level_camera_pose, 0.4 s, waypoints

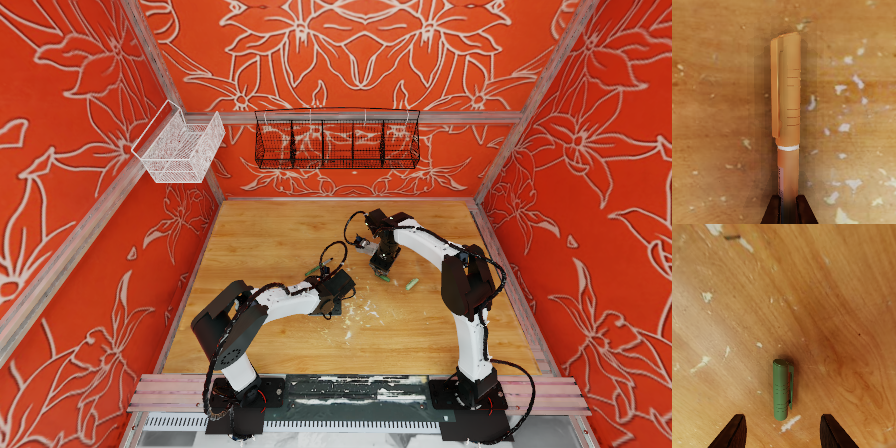R 154 822 493, -3 100 4, 55 -2 84, 46. L -39 864 374, 0 94 35, 100 0 0, 9. Camera 880, 0 76 64, 100 1 0
R538706373497600504555498584046 L490716344500594535600500500009

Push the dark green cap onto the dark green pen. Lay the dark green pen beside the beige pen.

R540707373500600499556501583046 L490716343500594535600500500000
